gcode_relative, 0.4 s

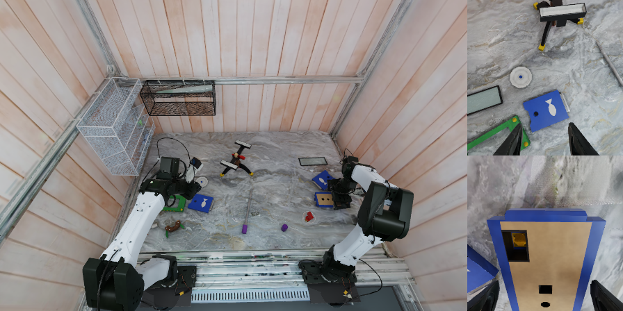R 288 -411 41, 2 -1 -100, -100 5 -3, 91. L 299 213 177, 49 -35 -79, -58 -81 0, 47. Camera -117 59 880, 63 -1 -78, -2 -100 0

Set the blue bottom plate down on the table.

T1 G91 G1 X0.3 Y-0.7 Z0.0 A0.0 B0.0 C-0.3 S91.8
